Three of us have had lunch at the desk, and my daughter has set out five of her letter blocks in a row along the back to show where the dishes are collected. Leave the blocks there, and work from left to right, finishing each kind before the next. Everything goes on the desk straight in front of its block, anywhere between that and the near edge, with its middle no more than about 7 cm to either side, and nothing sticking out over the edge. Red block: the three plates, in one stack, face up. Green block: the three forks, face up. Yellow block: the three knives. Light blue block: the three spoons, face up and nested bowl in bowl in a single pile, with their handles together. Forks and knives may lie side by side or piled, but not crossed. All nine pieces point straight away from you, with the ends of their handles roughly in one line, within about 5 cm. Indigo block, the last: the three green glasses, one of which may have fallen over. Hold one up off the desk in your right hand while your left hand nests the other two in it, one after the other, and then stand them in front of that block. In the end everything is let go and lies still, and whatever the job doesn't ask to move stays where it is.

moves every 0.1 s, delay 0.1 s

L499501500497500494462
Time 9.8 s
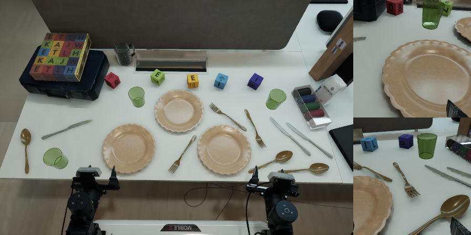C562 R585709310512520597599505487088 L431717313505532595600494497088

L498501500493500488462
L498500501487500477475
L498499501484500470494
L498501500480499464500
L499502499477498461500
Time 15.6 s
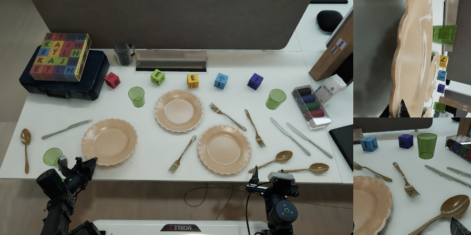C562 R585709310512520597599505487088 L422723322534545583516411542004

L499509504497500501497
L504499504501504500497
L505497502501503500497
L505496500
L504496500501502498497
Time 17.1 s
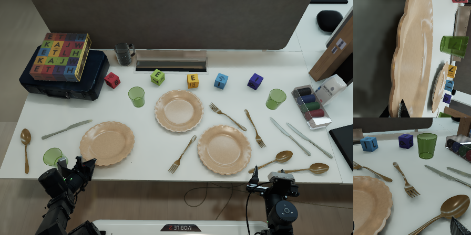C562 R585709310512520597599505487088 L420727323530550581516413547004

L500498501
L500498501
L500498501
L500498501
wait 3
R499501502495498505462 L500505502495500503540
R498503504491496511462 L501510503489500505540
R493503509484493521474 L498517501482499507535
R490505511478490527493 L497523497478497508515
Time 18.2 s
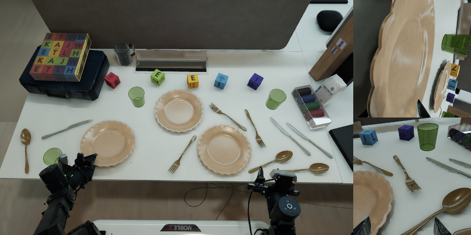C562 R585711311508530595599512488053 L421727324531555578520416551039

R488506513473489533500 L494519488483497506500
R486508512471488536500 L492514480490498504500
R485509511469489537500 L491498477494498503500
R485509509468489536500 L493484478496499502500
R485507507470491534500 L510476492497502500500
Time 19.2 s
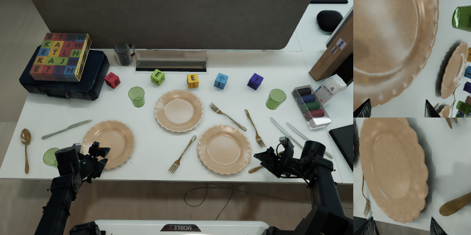C562 R579719322441569542560572466050 L437719328536568563532427561048

R495496498500498503500 L551499541500503502500
R496496499500499503500 L551499541500504502500
R496496499 L551499541501504501500
R496496499 L551499541501504501500
R497497499 L547500537501504502500
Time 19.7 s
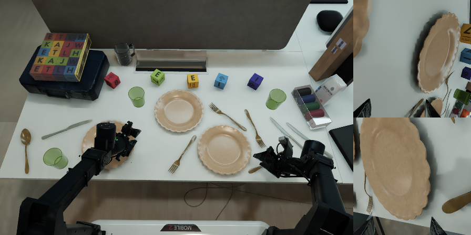C562 R579719321438568540558573465050 L465717347545567559538426555048

R499498499 L542500533501504502500
L528502525
L518503518500500502500
L505504509500498503500
L498505503499498503500
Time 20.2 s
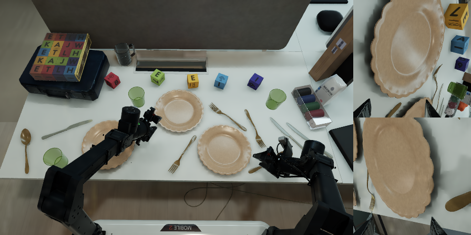C562 R578718321437567540558574466050 L482715359551565556542424550048

L495505501499497503500
L494505501499497503500
L494506501499497503500
L494506501499497503500
L496505500499498502500
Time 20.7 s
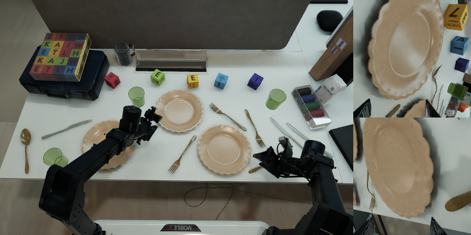C562 R578718321437567540557574466050 L482716360550566557542425550048

L497503499
L498502499
L499502499
hold
hold
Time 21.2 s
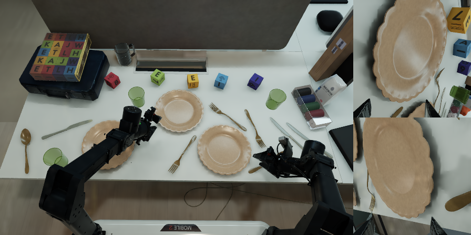C562 R578718321437567540557574466050 L482717360548567557543426551048

hold
L501510503
L503519505
L506532508
L508537511
L513527515
L516515519
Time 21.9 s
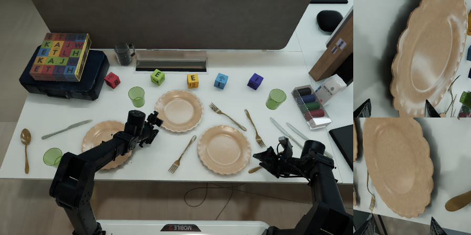C562 R578718321437567540557574466050 L483730362547569555543427553048

L517501521503500499500
L515498519
L508498510
L503499503
hold
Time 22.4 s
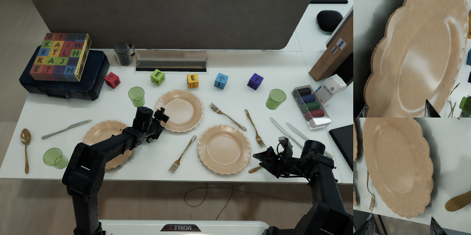C562 R578718321437567540557574466050 L489733368548567557543426552048

hold
hold
L501499501
hold
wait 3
L500495500503500497460
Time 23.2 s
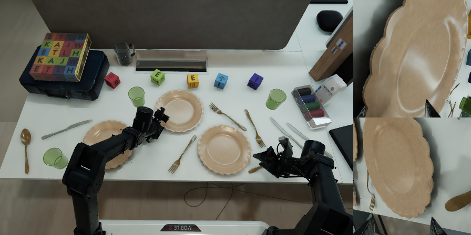C562 R578718321437567540557574466050 L489732369548567557543426552048

L499489499507500494460
L499475499514501488466
L500460501520501483486
L492452496519500484493
L485452489515498487500
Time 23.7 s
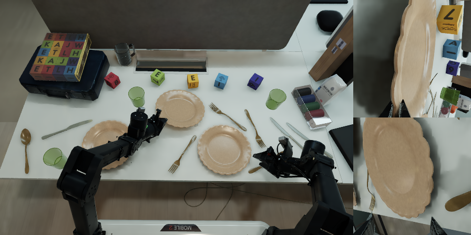C562 R578718321437567540557574466050 L488726367556551565532414539005

L473448483512497491500
L464447479510495494500
L455459473505494497497
L452470470502493499497
L450481467501494500497
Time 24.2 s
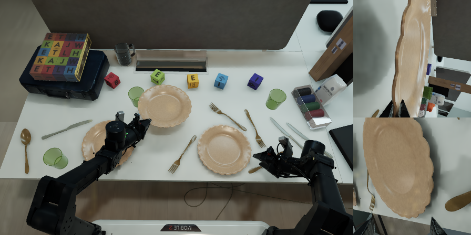C562 R578718321437567540557574466050 L472708356553539575521408533004

L450485466502495500497
L450492466502495500497
L450495466502495500497
L451502466503495500497
L452507466503495501497
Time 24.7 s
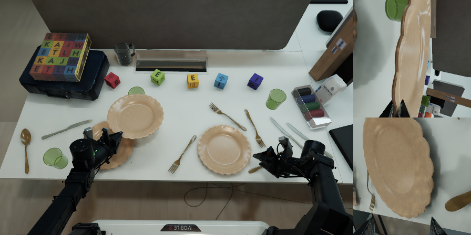C562 R578718321437567540557574466050 L446705340542540581516408536004

L454514467503496501497
L456518468504497501497
L463523472503498501497
L469524476502499501497
L483522486501502503497
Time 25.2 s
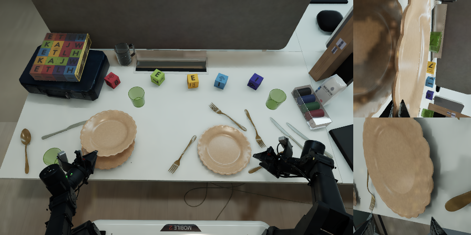C562 R578718321437567540557574466050 L423716325531541586510409540004

L494519494500503504497
L502514499499504504497
L502512501499504504497
L501507502500503503497
L501504500
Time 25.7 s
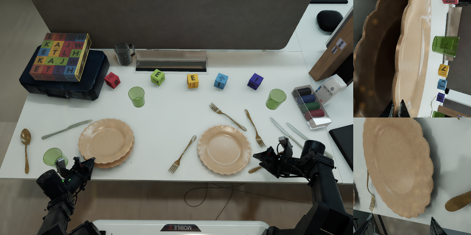C562 R578718321437567540557574466050 L420725323531545584514411543004

hold
hold
hold
hold
hold
hold
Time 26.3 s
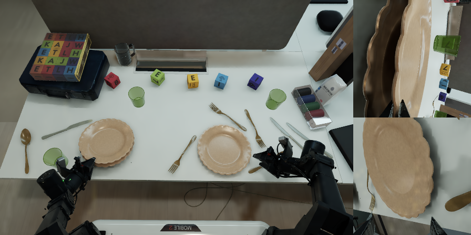C562 R578718321437567540557574466050 L420725323531546583515411543004

hold
hold
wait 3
R497509503 L500504500493499502533
R495518506 L500506501486499505533
R492532510 L499505502481500508524
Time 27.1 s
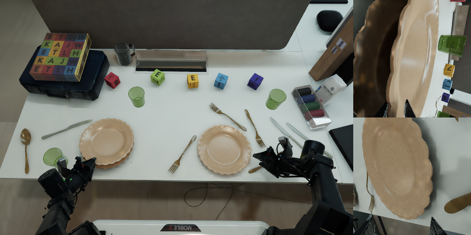C562 R578720322437567540557574466050 L420727322530551580516414549022

R491539513 L499504503479500509505
R487531515 L499506501477500509500
R484519516 L499507500477499509500
R483509515 L496505495484499507500
R485506512 L494502489490499504500
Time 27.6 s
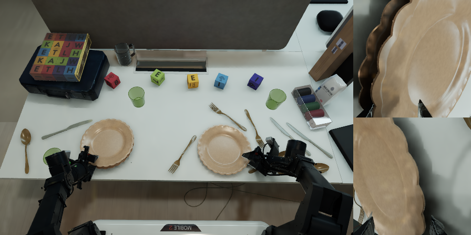C562 R571732327436566539557575467050 L421729323522579557527439574036

R492503507 L492492486496499502500
R498502503 L491483484
R501502501 L493467485504504507500
R501502500 L496456486507510513500
R501502500 L497458487512518525500
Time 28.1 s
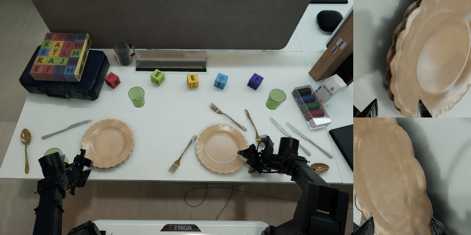C562 R568733329437566540557575466050 L418722315517583553533444576036

R501502500 L497468485515523535500
R501502500 L497474485515525541500
L497475486513525543500
L496475488511523543500
L495476488509520542500
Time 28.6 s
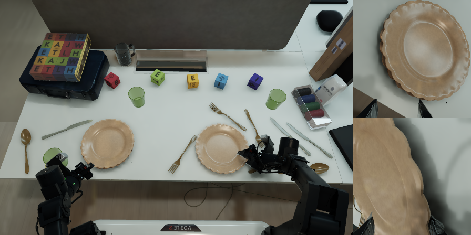C562 R568733329437567540557574466050 L417708308495572569583464544036

L496481491506515533500
L496486494504510525500
L497491499503505513500
L497495501502501505500
L498496502
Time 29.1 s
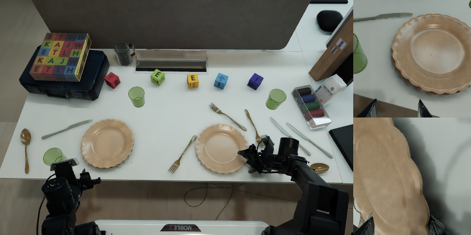C562 R568733329437567540558574466050 L416703304482563576597499524036

L499495502
L499495503
L499495503
L499495503
L499496502
L499496502
L500498501
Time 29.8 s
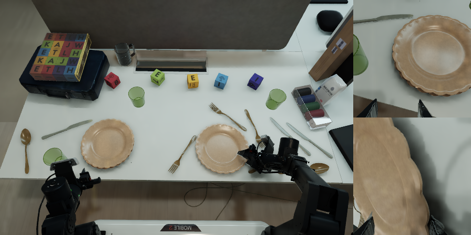C562 R568733329437567540558574466050 L416702304482562576597499524036

hold
hold
hold
R500494500503499504460
R501488499505499508460
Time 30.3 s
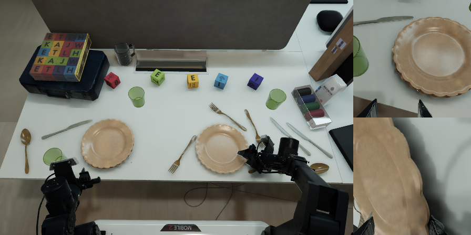C562 R568733329437567540557574466043 L416702305482561577597499524036

R501474498510499516463
R501463498514498522482
R489458498514498521492
R477460497511499517495
R453468500508498513500
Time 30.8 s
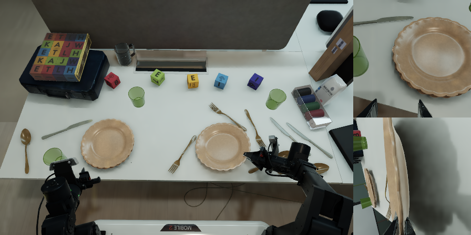C562 R568723328425546548539589476004 L416702305482561577597499524036

R438478504506498509500
R432487506503499505496
R435489509502502503496
R436489510503502502496
R436489509503502502496
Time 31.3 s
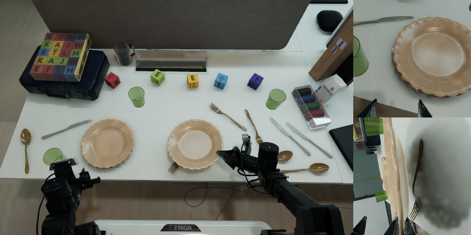C562 R538718328420538547532593481004 L416702305482561577597499524036

R435490509502502502496
R435488511503503503496
R434487511504503503496
R434487511504503503496
R434486510504502503496
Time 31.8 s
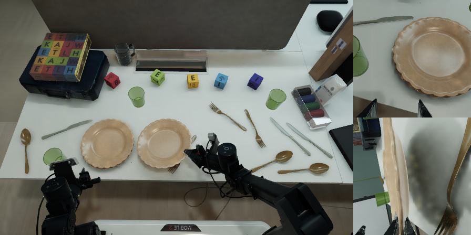C562 R507718330421539547533592479004 L416702305482561577597499524036

R434486510504502504496
R433486509504502504496
R433486509503502504496
R433486508503502503496
R434488508502502503496
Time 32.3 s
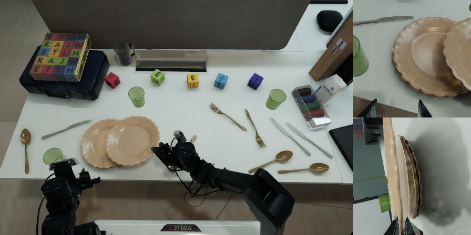C562 R475717332421538548532593481004 L416702305482561577597499524036

R437491506
R440493506501502501496
R461502506500502499496
R480511505498501496496
R494514506498501496496
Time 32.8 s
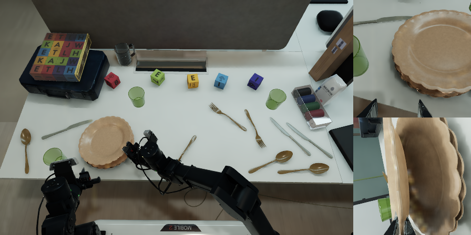C562 R450720333422541547535591479004 L416702305482561577597499524036

R498510506499502497496
R500505505
R501504504
R502504503
R503504503
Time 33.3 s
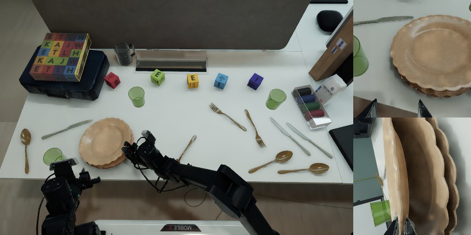C562 R448723334423543547537590478004 L416702305482561577597499524036

R503504503
R503504503
R503503503
R503503502
R502503502
R502503501
R501503501
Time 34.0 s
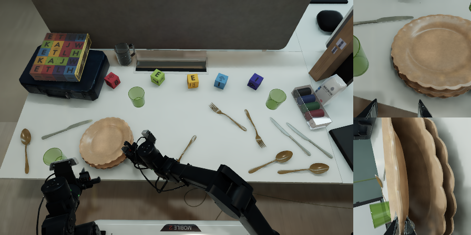C562 R448723334423543548537590478005 L416702305482561577597499524036

R501502500
R501502499
hold
hold
R500503500496500493532 L500500500500500500492
R499505501492500487532 L500500500500500500492
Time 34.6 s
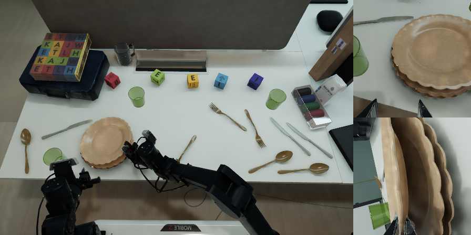C562 R449724335425546548539589476008 L416702305482561577597499524035

R496501501489499483523 L500500500500500500495
R492494500489498483505
R493498498488498481500
R495502496487498481500
R501500492491498487500
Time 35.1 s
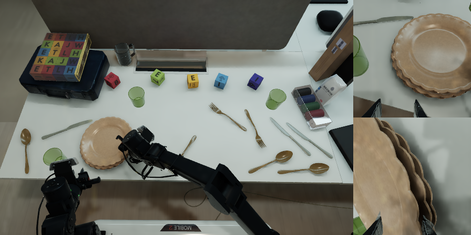C562 R449728336446575537564566461035 L416702305482561577597499524029

R508498488494498493500
R511487487497498498500
R512476486
R516458497503495503500
R522451506506491503500
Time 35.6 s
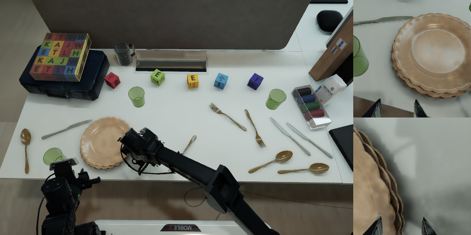C562 R457727331457586529574552456035 L416702305482561577597499524029

R540468516508484499500 L509502503497502502500
R553485524510479496500 L519504506494503503500
R558493528511476494500 L534507511489505504500
R555490529512474495500 L543509514485505505500
R553488528512473496500 L553513517482506506500
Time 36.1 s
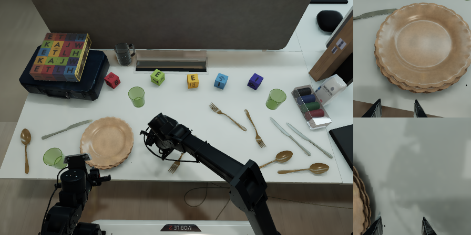C562 R483721341461588527587545478035 L426704308486569571599505514029

R554490527511473496500 L558513518480507506500
R555492527511472495500 L561514519480509506500
R556492527511472495500 L562513519480510505500
R556492527511472495500 L562514518480512505500
R556492527511472495500 L564514516479514504500
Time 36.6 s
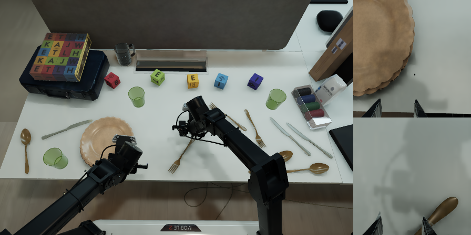C562 R514722354465591523593532516035 L456710319489587548598517493029

R555492528511471496500 L563515515479515503500
R555493529511471496500 L563514515478516502500
R556497529509471495500 L562514514478517501500
R556496529509471495500 L562514513478518501500
R550496527509473496500 L556512510480517500500
